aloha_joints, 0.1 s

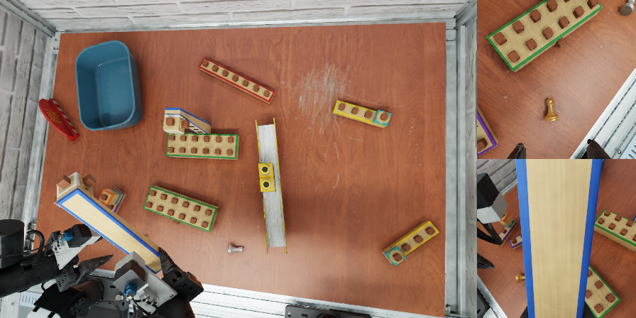R joints 73 71 55 -20 20 28, 167 39 237, 54 63 -56, 64 -74 -21, 31. L joints -9 51 44 -68 24 34, 151 206 152, 17 -43 -88, -75 -64 17, 45. Camera 318 -181 696, 9 17 -98, 7 -98 -17
[-0.162, 0.896, 0.773, -1.180, 0.413, 0.601, 0.47, 1.278, 1.247, 0.967, -0.354, 0.349, 0.485, 0.33]

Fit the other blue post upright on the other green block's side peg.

[-0.130, 0.998, 0.729, -1.113, 0.457, 0.942, 0.48, 1.344, 1.313, 1.028, -0.413, 0.668, 0.499, 0.00]
